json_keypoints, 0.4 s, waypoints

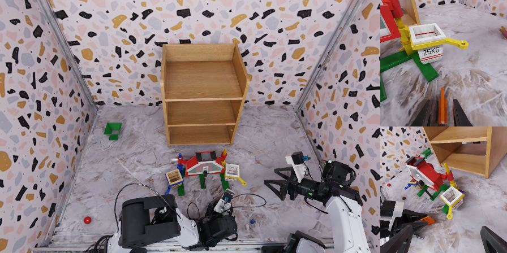R 220 -244 187, 55 73 -40, 65 -68 -34, 86. L 186 -94 47, 80 -46 -39, -50 -87 2, 25. Camera -127 69 883, 64 -3 -77, -2 -100 2
{"right": {"points": [154.1, -331.3, 235.3, 186.1, -207.6, 205.3, 254.8, -279.6, 169.1]}, "left": {"points": [90.8, -38.3, 94.2, 175.2, -113.3, 47.7, 197.4, -74.6, 46.9]}}

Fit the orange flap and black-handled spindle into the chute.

{"right": {"points": [159.2, -301.0, 212.4, 187.1, -196.3, 155.3, 225.3, -223.8, 144.1]}, "left": {"points": [67.3, -16.3, 107.2, 148.2, -90.5, 53.2, 172.3, -49.7, 53.9]}}
